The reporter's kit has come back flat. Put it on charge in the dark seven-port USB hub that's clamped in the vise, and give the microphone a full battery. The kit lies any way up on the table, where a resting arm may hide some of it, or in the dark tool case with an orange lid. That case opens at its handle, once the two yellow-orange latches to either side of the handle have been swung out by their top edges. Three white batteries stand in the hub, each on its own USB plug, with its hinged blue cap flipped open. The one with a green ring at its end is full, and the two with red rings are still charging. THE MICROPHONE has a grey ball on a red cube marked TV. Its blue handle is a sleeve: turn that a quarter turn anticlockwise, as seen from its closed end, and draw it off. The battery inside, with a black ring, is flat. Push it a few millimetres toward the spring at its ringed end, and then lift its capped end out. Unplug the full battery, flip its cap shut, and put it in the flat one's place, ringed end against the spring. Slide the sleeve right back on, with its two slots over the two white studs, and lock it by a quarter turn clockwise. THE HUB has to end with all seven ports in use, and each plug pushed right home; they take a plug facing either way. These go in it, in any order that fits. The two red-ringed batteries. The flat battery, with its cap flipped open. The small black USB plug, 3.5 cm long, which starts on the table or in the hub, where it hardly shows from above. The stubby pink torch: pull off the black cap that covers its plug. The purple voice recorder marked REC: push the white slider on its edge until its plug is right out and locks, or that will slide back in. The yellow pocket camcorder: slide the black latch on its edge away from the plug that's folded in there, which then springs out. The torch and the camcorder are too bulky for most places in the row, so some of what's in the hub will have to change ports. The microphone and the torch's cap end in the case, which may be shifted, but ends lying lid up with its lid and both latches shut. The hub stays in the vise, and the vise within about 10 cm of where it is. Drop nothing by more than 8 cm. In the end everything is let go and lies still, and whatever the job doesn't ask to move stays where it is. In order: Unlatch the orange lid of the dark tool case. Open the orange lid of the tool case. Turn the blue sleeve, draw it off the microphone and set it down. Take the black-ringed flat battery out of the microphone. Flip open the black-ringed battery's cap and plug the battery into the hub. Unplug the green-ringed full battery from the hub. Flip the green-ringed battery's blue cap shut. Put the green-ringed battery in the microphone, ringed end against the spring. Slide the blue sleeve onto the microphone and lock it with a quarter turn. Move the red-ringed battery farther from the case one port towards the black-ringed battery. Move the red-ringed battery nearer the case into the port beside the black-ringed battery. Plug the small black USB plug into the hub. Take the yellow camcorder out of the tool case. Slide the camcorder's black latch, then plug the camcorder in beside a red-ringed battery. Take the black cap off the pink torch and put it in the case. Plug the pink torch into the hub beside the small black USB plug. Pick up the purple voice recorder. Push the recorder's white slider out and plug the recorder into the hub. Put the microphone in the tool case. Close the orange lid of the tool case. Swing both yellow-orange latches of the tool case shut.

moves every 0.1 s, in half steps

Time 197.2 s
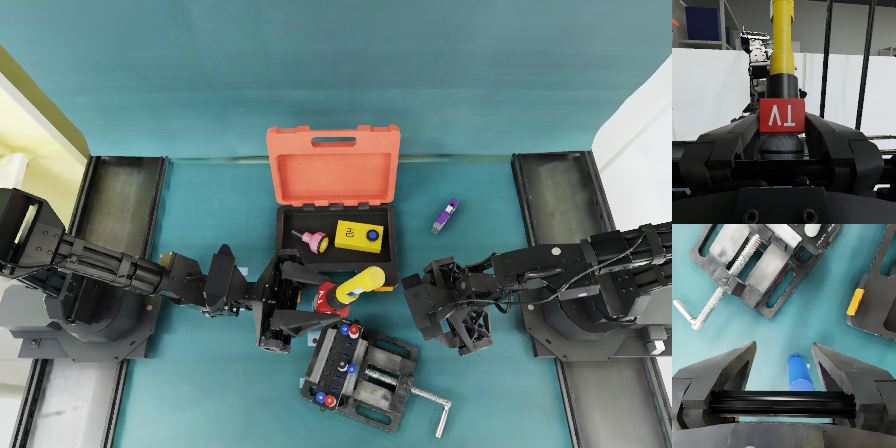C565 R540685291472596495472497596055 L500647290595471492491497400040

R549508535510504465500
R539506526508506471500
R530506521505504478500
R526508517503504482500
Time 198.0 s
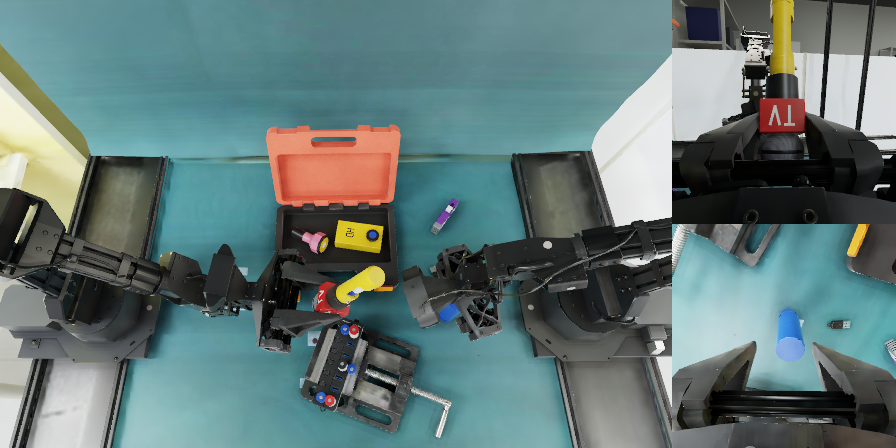C565 R550688298494600502475496597055 L500647290595471492491497400040

R516508509502502490500
R517508507500502489500
R514508503499502491500
R510508502500502494500
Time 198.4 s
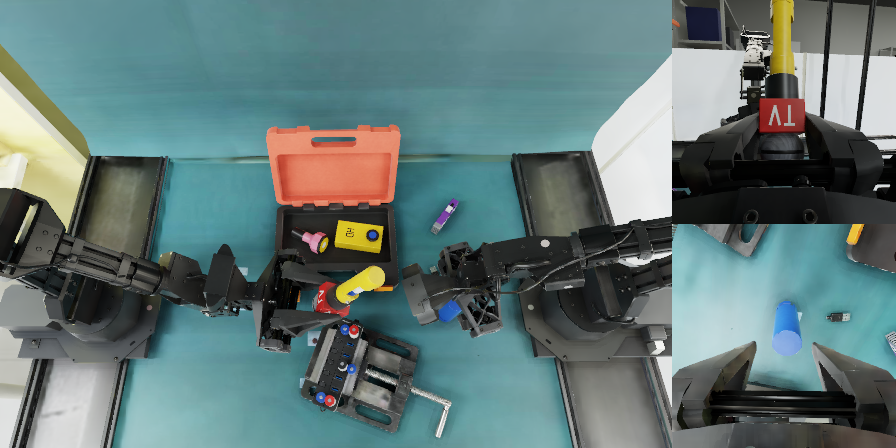C565 R552688299498600503476496597055 L500647290595471492491497400040

R504506500
R507506499
R505506498
R505506498
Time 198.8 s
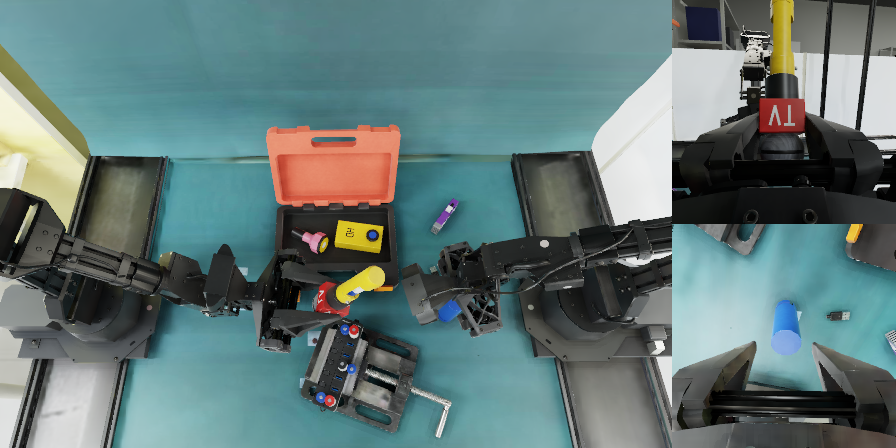C565 R552688299499600504476496597055 L500647290595471492491497400040

R505506498
R503502497
hold
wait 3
R501516503
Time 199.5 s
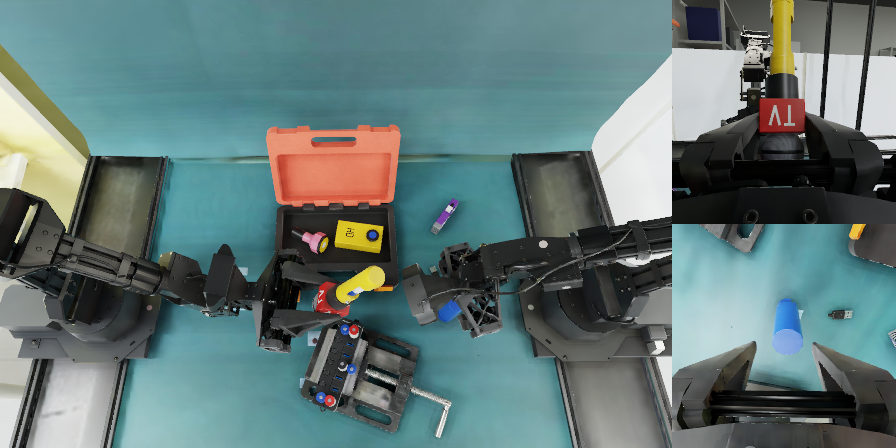C565 R552689299500600503476497597055 L500647290595471492491497400040

R501528503
R500528504
R500524504
R499522504
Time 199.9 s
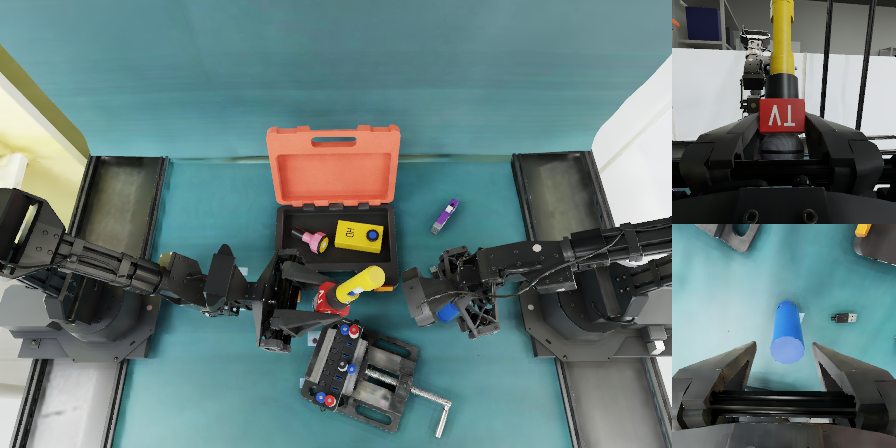C565 R553694299500600503477497597055 L500647290595471492491497400040

R499522502
R499520502
R499518502
R499518502
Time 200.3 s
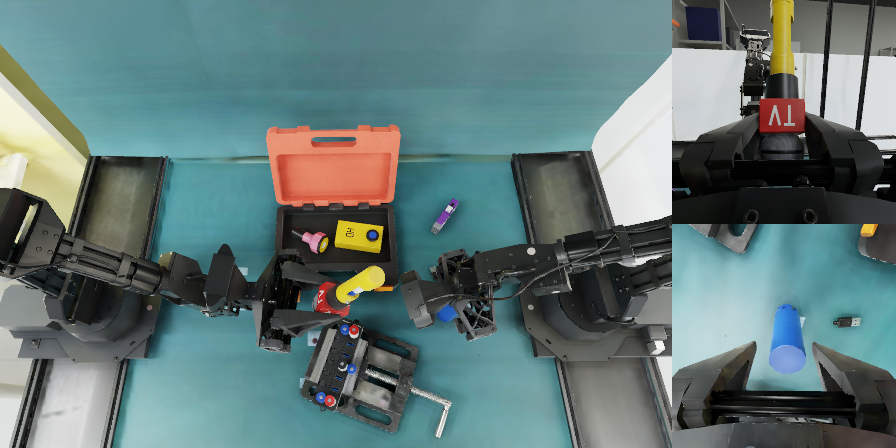C565 R553697299500600503477497597055 L500647290595471492491497400040

R499518502
R499512502
R499506502
hold
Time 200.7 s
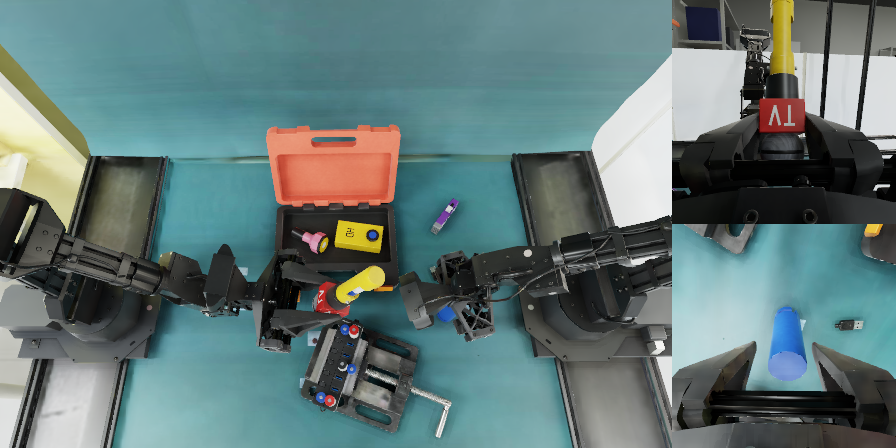C565 R553699299500600503477497597055 L500647290595471492491497400040

hold
hold
hold
hold
